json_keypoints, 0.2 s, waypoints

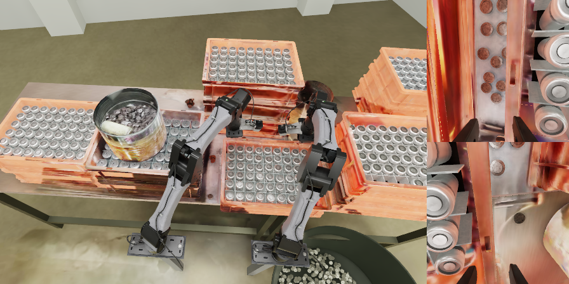R 448 -338 137, 18 -4 -98, 98 -3 18, 32. L 455 -57 143, 25 -20 -95, -97 -3 -25, 32. Camera -149 15 969, 55 3 -83, 6 -100 1
{"right": {"points": [426.3, -333.1, 254.5, 422.3, -337.3, 131.8, 473.6, -338.9, 141.3]}, "left": {"points": [425.6, -32.1, 257.0, 430.0, -57.4, 136.9, 480.5, -55.9, 149.8]}}

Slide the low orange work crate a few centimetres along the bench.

{"right": {"points": [427.6, -331.7, 252.3, 421.0, -337.2, 129.8, 472.5, -337.8, 138.1]}, "left": {"points": [423.6, -32.0, 251.0, 421.6, -56.5, 130.6, 473.0, -56.3, 141.2]}}
